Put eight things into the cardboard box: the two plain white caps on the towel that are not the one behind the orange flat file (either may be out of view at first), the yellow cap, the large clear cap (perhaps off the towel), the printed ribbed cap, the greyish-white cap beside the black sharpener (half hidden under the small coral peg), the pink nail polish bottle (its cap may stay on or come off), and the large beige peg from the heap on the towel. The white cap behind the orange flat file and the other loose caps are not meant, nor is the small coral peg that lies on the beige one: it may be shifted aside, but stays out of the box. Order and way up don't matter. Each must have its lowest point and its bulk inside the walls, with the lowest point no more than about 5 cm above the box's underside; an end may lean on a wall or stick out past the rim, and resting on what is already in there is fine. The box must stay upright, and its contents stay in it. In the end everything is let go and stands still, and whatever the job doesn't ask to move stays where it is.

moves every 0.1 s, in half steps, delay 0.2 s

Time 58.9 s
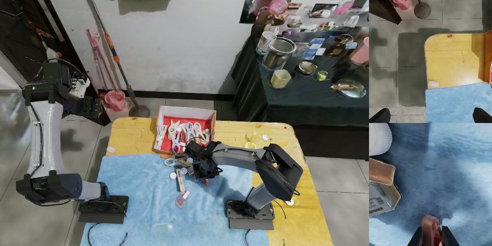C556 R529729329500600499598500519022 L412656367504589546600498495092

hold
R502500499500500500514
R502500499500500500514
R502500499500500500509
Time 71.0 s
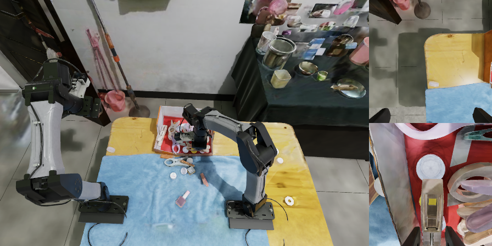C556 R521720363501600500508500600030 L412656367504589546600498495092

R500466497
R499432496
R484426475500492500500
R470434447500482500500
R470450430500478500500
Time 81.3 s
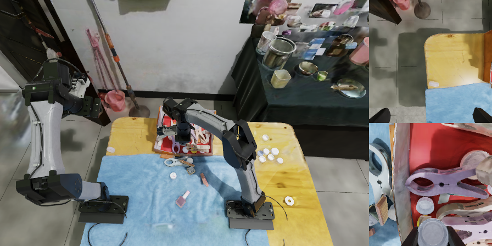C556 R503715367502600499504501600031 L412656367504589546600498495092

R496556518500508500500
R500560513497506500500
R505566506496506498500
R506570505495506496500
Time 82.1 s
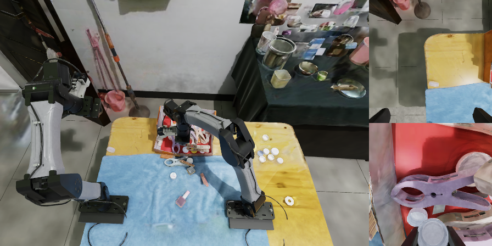C556 R502720369500600501505499600031 L412656367504589546600498495092

R508550504495506496500
R510550503495506496500
R510550503494506495500
R508542501495506496500
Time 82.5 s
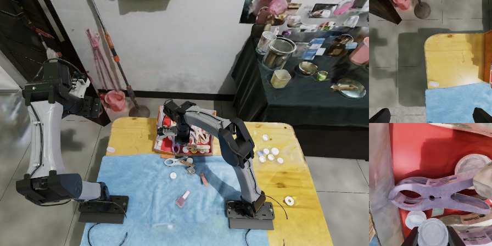C556 R502721370499600502506498600031 L412656367504589546600498495092

R502524503
R500506503
R497496502
hold
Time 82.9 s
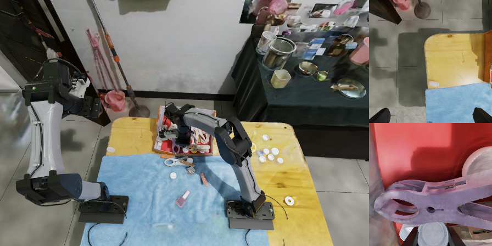C556 R503726370502600499508501600031 L412656367504589546600498495092

hold
hold
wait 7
R499498498500498500514
R499498498500498500509
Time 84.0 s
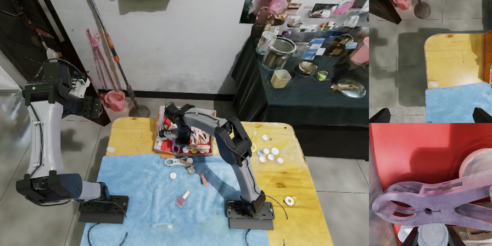C556 R503726370501600500508500600031 L412656367504589546600498495092

hold
hold
hold
hold
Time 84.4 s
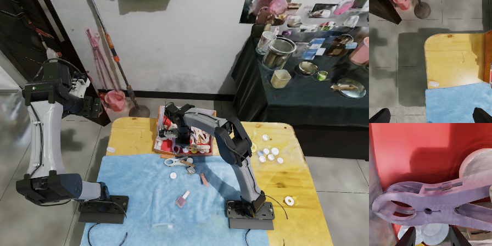C556 R503726370501600500508500600040 L412656367504589546600498495092

hold
R500468500
R500438500
R498436501
R507422490
R521416474
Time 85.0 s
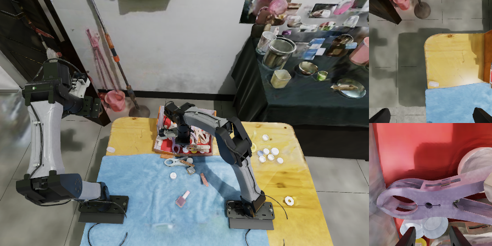C556 R502722371501600500508500600040 L412656367504589546600498495092

R526398465
R516410475
R528418467 L500514497496490498495
R541434454 L499530496494478495495
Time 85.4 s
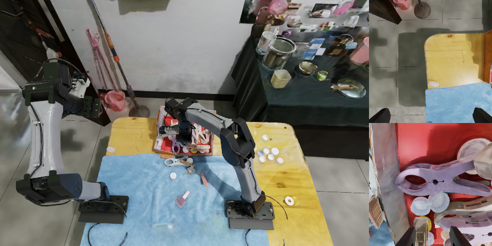C556 R505712368502600499508501600040 L412656367504589546600498495092

R552442446 L498538494491472494500
R556452451497514500500 L500548493490462493495
R555462463497528500500 L498546494492454493495
R560474477497544500505 L495554494492448493493
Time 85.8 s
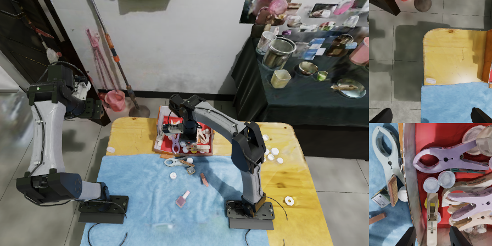C556 R511703362501600500508500600040 L413662366503591540600494505085

R566478485497552500505 L492554493492444493495
R569478488499556498506 L492554493492442493493
R567478489500558500500 L494554495492442493495
R567478489500558500505 L494554495492442493493
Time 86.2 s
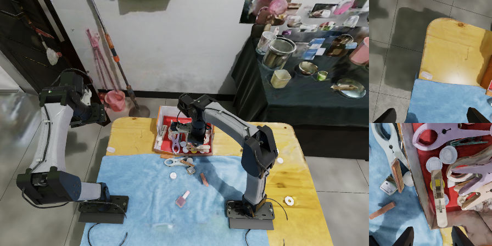C556 R520701360501600499529500596046 L414672364499595532595491528077

R568480491500560500500 L492556493492440493495
R568480491500560500505 L492558493490440493492
R568482491500558500500 L495560494490442493495
R567482489499558498500 L495564494487442492493
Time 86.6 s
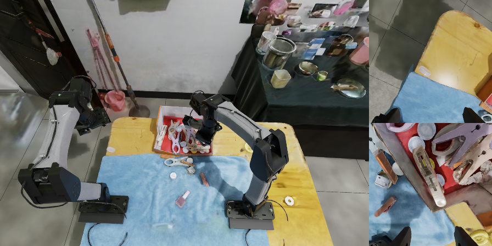C556 R531698360501600499555500583052 L414681362496597525584489553068

R567482489497558500500 L495570494485442494495
R567484489497558500506 L495574494482442493492
R568484487497558500506 L497572492482444493495
R565484486500558500506 L496572491482444493493
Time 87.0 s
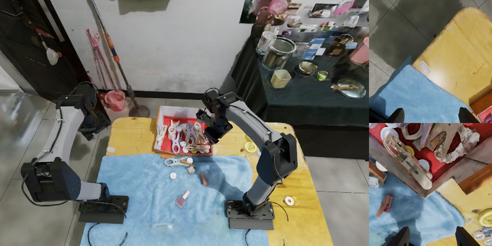C556 R542696361500600499576500565056 L415690361496598517566490574059

R565482486500558500500 L497572490482444493495
R565484486500556500505 L499572488481444492492
R566484488497556500500 L500572487481444492495
R562486486497554500500 L502572489483450490494
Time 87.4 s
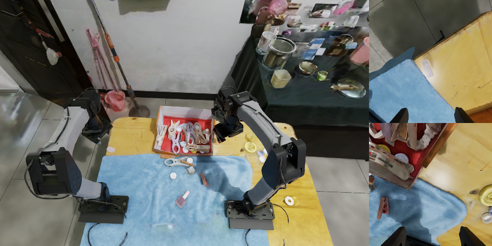C556 R552694361500600500592500540063 L415700360496600508545494589050

R555488486497550500500 L502568486486456491500
R542488486497540500500 L500558487488466491500
R532490486498532501505 L499550488491476494500
R525492486498526501505 L500542490492484496500
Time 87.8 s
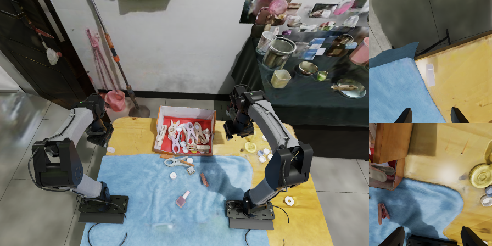C556 R562692361500600499599500516065 L415710360498600502526498596044

R520490487500522500500 L502540489493490498500
R518492487500518500500 L500536487493492498500
R515492486499516498500 L499534486493494498500
R516492488499516498500 L499534486492496499500
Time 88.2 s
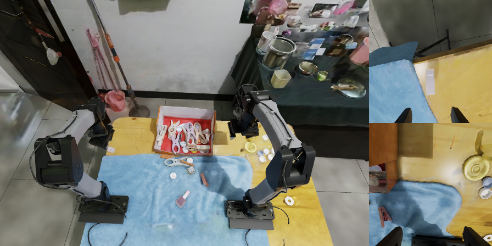C556 R565692361500600499600501506069 L415714360499600503522497598044

R516492488499516498500 L501534484492496499500
R514492489500514500500 L500532483490496497500
R510492490500510500500 L500524483490496497500
R507492490502508499500 L500518483492496499500
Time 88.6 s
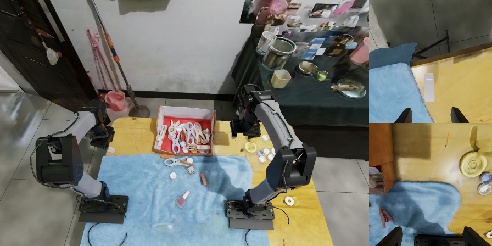C556 R567692361500600498600500500069 L415717360499600503521497598044

R504492489 L500516483492496499500
R503492490 L500516480489496498500
R503494490 L500516480489496498500
R504496492 L498514481489496498500
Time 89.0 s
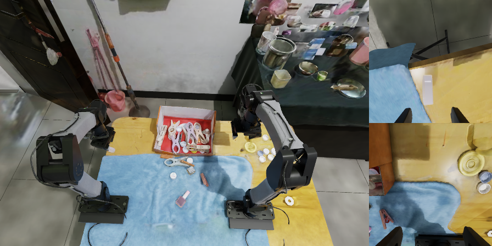C556 R567691360499600499600501498069 L415717361499600504521497598044

R502500493 L500508483492496499500
R502502496 L500504487
L500502490
L501500492
